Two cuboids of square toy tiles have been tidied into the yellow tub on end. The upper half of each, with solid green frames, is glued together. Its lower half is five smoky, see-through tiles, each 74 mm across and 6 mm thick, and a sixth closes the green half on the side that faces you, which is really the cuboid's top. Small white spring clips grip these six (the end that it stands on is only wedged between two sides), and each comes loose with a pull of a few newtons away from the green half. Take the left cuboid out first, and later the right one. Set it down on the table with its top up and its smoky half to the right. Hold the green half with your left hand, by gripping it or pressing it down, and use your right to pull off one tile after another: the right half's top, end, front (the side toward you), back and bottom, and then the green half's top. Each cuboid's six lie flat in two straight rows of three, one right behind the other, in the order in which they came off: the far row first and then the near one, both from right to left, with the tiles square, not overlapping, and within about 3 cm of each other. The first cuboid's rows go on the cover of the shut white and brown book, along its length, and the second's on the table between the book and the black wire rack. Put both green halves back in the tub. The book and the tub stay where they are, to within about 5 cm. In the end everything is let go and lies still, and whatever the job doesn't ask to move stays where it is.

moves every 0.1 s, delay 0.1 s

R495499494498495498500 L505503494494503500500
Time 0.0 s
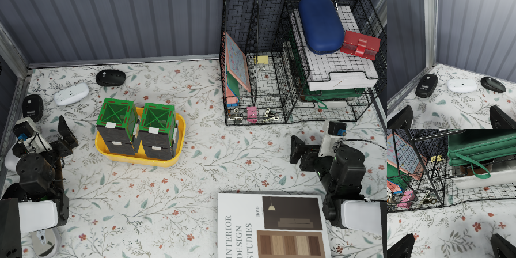C561 R576698355493544589599512502090 L401682357471505595595489530090

R491497489496491496500 L511506488488505499500
R485490482495485493500 L517497481485508500500
R482483478495481491500 L522487478485510501500
R479483475494478490500 L525486478484512501500
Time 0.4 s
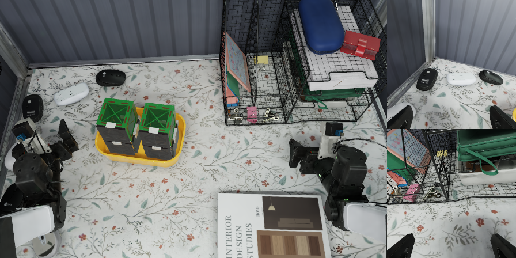C561 R573696352488548587599508509090 L403681353474513596596490528090

R477488473491477489500 L528494478481513501500
R476490472490476489500 L531493483481514501500
R476491470489475489500 L531485487484514502500
R475491468489475489500 L534478489485514502500
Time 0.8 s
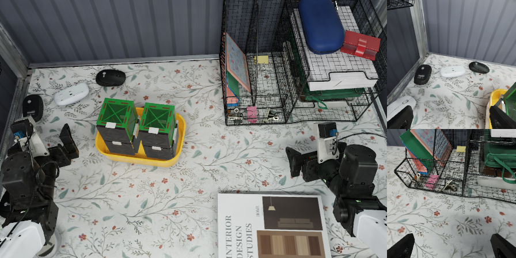C561 R567690345476554581596499529090 L410674347483524596598494519090

R475491467489474489500 L536478488484515502500
R475490466489474489500 L540482488481516502500
R473490465489473489500 L542487487479517502500
R472489464489473490500 L545491488477518502500
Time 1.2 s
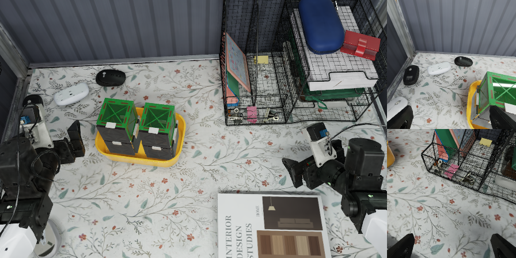C561 R561687338467564569586492550090 L421664345496535594600497505090

R473488463489474490500 L546493488477519501500
R481492471492481493500 L532500490482514501500
R481490470492481493500 L531505494481513501500
R481489468492480492500 L535506496480514501500
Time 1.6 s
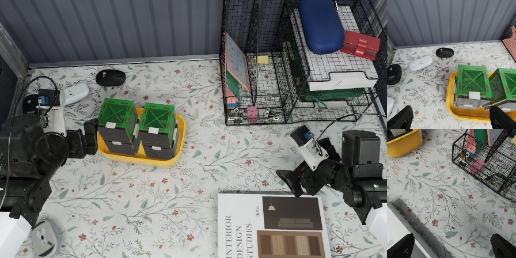C561 R554684330460573555573489568090 L434660343510550586599497490090

R477483467492477491500 L535507507484513501500
R478483466491476491500 L528512513489510501500
R480487464490476490500 L513522511492504502500
R483491464489478490500 L504522509495501503500
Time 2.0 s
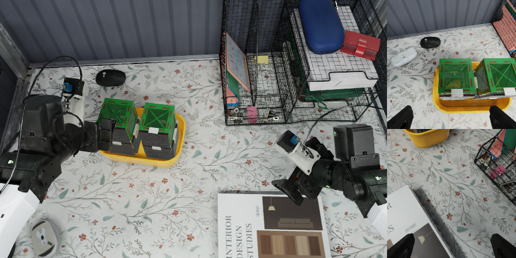C561 R547678323456579542555487582090 L443664346518563575598496480090

R488495470490483492500 L501510506
R491495473491486492500 L500502504
R493496476492488493500 L500500503
R493494478493488494500 L500500502
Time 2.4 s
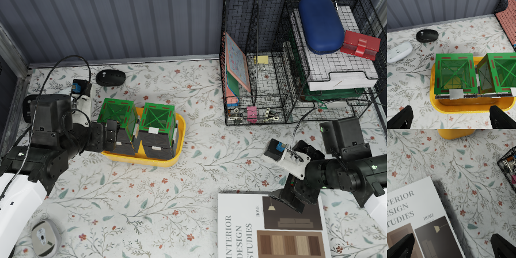C561 R542676316457586528539490591090 L444668347518566573598496480090

R495494481494490495500 L500500502
R496495484495492496500 L501499502
R496495485496493496500 L501499502
R495494486496493497500
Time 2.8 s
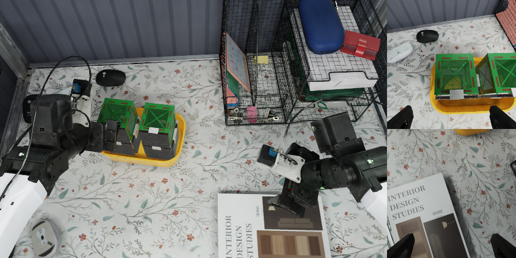C561 R540675312458589521530492595090 L444668347518566573598496479090

R495493487497493497500
R494493488497493497500
R496495489497494497500
R498496491497496498500
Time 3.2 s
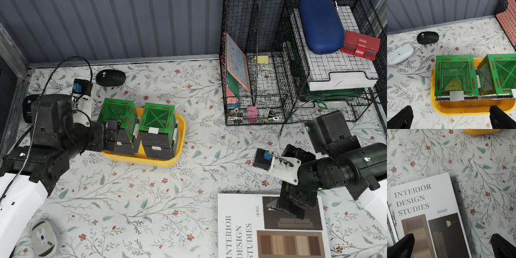C561 R538674309460590517524493597090 L444668347517565574598497479090

R500497493497498499500
R500497494
R500497495
R499496495
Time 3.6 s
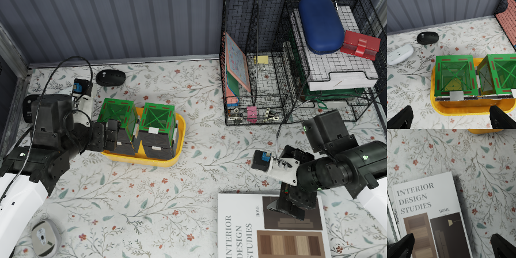C561 R538674309461591515523494597090 L444668347517565574598498479090

R499497496
R499498496
R499500497
R499500498
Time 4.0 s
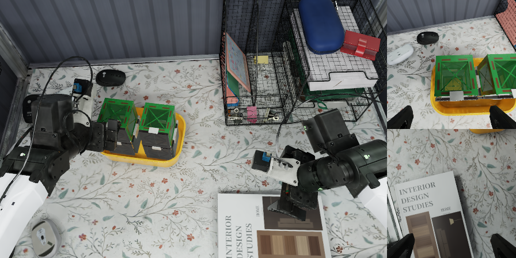C561 R538673308461591514522494597090 L444668347517565574598498479090

hold
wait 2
L501504505501498500500
L502507510502496500500
L506513513502496499500
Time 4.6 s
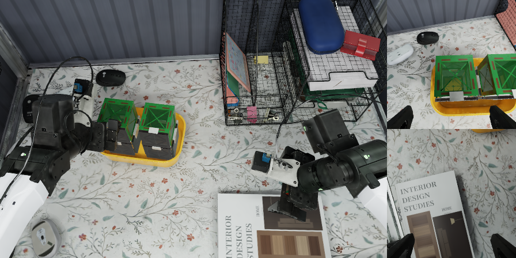C561 R538673307461591514522495597090 L444669348517565574598498479090

L508515513502496499500
L506513513502497499500
L503510513502497499500
L500508513503497499500
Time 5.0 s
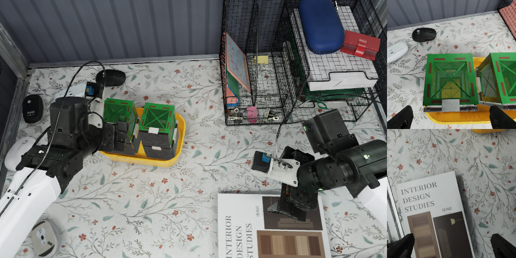C561 R538673307461591513522495597090 L447676351516566573598498480090

L500509513503498499500
L500510513503498499500
L501511514503498498500
L501513514503498498500
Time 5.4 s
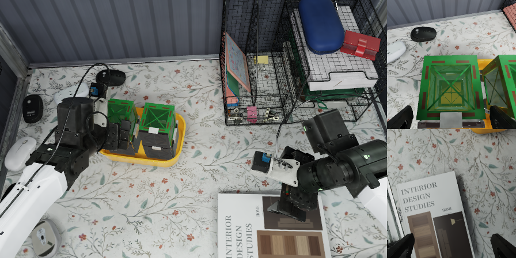C561 R538673307461591513522495597090 L447680354515566574598499481090

L500515514502499499500
L500517513
L500517511500499499500
L499510507
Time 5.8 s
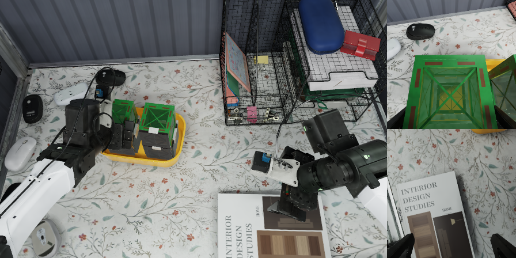C561 R538673307461591513522495597090 L448687357515566573598498482090

L499502506
L498497504
L498496503
L498497502
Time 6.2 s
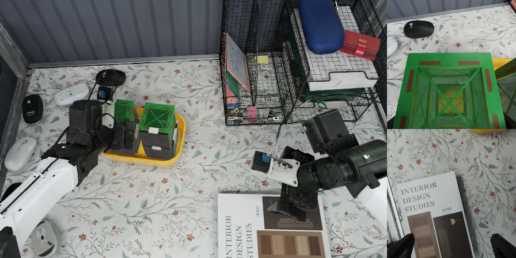C561 R538673307461591513522495597090 L448689358515567573598499482090

L499497502
L499498502501499499460
L500498501501499499460
L500498501501499499460
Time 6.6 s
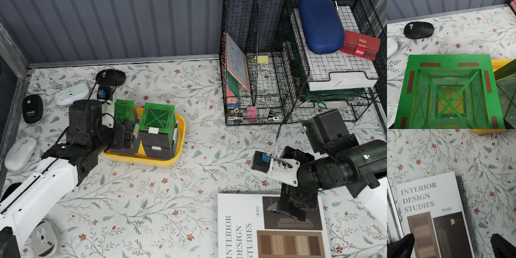C561 R538673307460591514522495597090 L448689358515566573598498482077

L500498501501500499460
L500498501501500499460
L500493499498498498490
L500487496495497498490
L502478497496497498490
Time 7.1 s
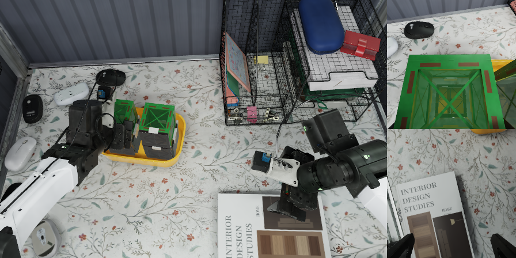C561 R538673307460591514522495597090 L448689358514567573598498483077

L503469499497498499490
L502458502501499499490
L502446505504500499490
L502439506507500500490
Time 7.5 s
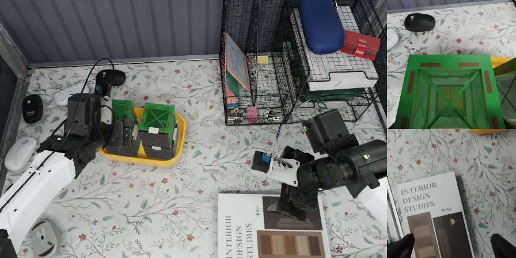C561 R538673307460591514522495597090 L448686356514572568599495486077

L502436506508500500490
L502440505508500500490
L502443504509501500490
L501454503508501500490
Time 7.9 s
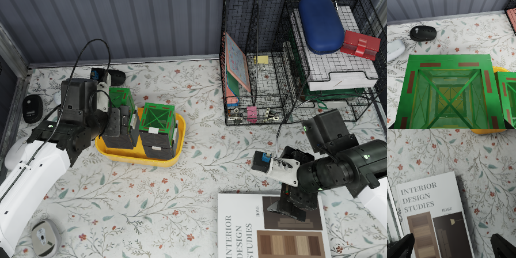C561 R538673307460591514522495597090 L448675358514571569599494486077

L501463502508501500490
L501468501507501500490
L501468502508500500490
L501467503509500500490
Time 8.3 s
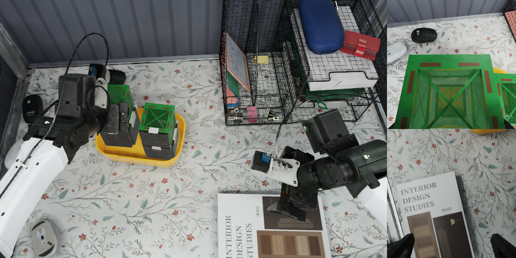C561 R538673307460591514522495597090 L448673358514572568599494486077

L501466504509500500490
L501467504509501500490
L500474503508501500490
L500486502505500500490
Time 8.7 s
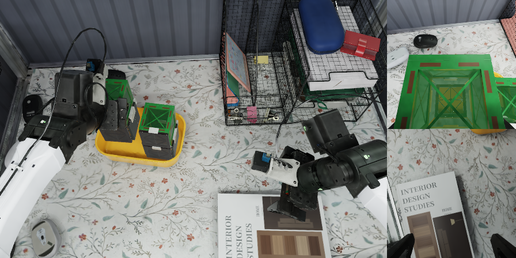C561 R538673307460591514522495597090 L449667359514568572599495486077

L500498502
L500504503
L501505503
L501505503
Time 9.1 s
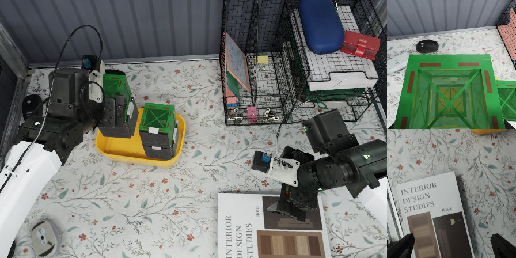C561 R538673307460591514522495597090 L448663359514566574599495486077

L501505503
L500506502
L500507501
L500508500
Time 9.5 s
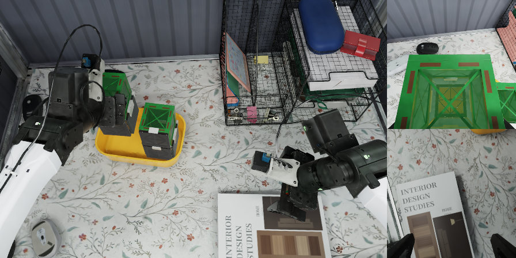C561 R538673307460591514522495597090 L449663359514565575599495485077

L500508500
L500507499
L500506499
L500504499
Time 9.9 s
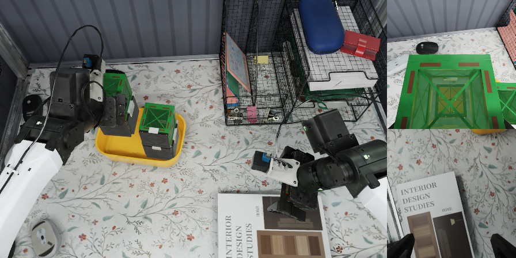C561 R538673307460591514522495597090 L449664360514565574599495485077

L500502499
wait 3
L494498493498499498490
R499500500 L489495486496497497490
L481493474493494494490
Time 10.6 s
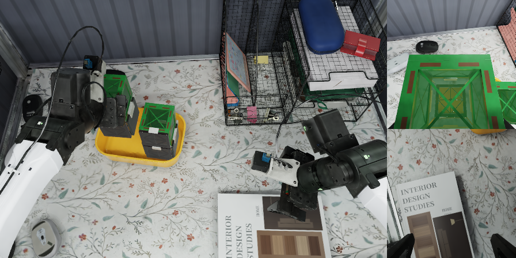C561 R538673307460591514522495597090 L449665359514566574599495485077

L475489464490491491490
L474485456489488487490
L478484451487487485490
L486488452485486483490
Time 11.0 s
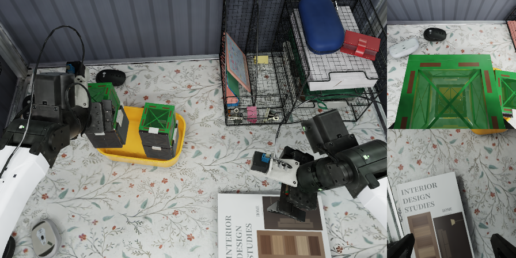C561 R538673307460591514522495598090 L441664352511572569599489496077

L491492453483485482490
L496494456483484481490
L498495456483483480490
L501496457483483480490
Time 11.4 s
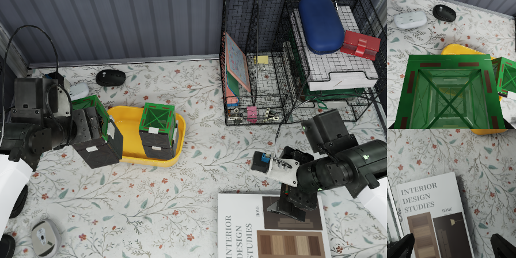C561 R538673307460591514522495598090 L437664342512580559596476513077

L502496457483483480490
L504497458482482480490
L506498458482482480490
L507499458482482480490
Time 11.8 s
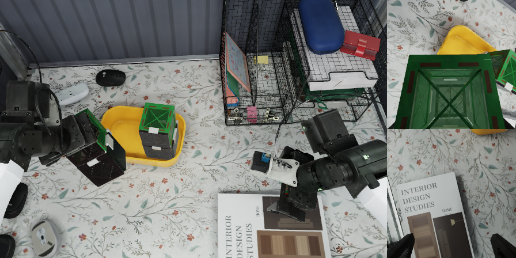C561 R538673307460591514522495597090 L436666334516586549587465534077

L508499458481482480490
L508499457481482480490
L509500456480482479490
L511501456480482479490
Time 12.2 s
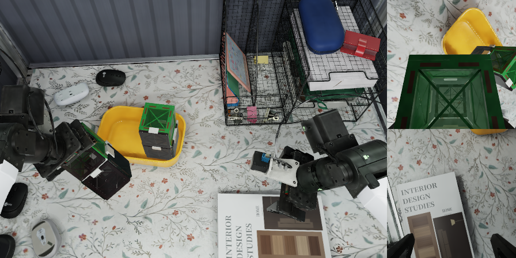C561 R538673307460591514522495597090 L436668327521589539574459553077

L513504455479482479490
L516508453478483478490
L518511452476483477490
L520512453476482477490
